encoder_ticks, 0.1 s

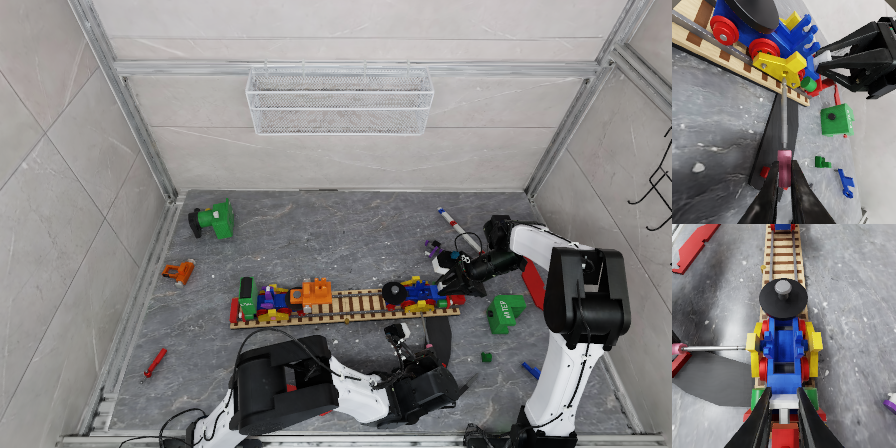R joints -2 117 78 -58 -45 -99, 354 -203 74, -5 71 -71, 100 6 0, 24. L joints -79 120 60 18 -40 -84, 199 -150 50, 74 -45 -51, 5 -71 70, 12. Camera -120 65 888, 64 -1 -77, 0 -100 1
2021,3377,2936,1389,1539,920,24,1151,3413,2732,2255,1590,1095,12

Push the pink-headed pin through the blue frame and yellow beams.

2021,3373,2938,1385,1547,923,17,1151,3413,2732,2255,1590,1095,0
